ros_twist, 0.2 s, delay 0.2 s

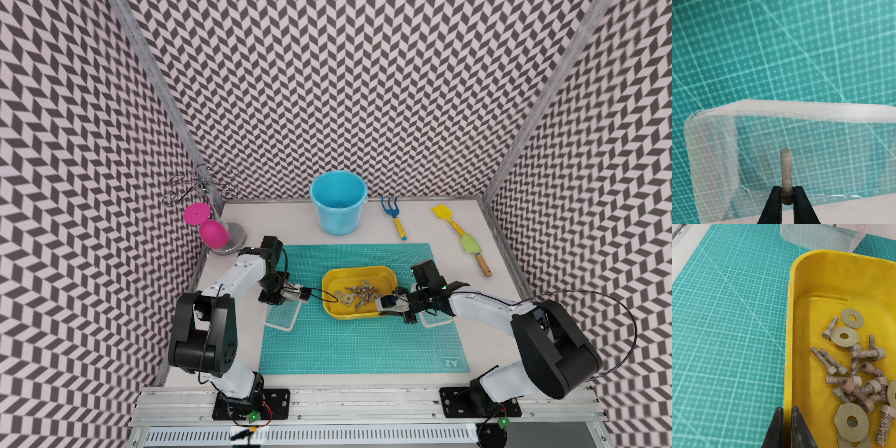R 225 -64 62, -2 79 -62, 98 14 15, 7. L 279 247 51, 0 -13 -99, -97 23 -3, 9. Camera -87 66 882, 63 1 -78, -1 -100 -2

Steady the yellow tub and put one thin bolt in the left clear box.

right_twist: {linear: {x: 0.000, y: 0.000, z: 0.000}, angular: {x: 0.00, y: 0.00, z: 0.00}}
right_gripper: {position: 0.003}
left_twist: {linear: {x: -0.002, y: -0.001, z: -0.001}, angular: {x: 0.00, y: 0.01, z: 0.00}}
left_gripper: {position: 0.004}
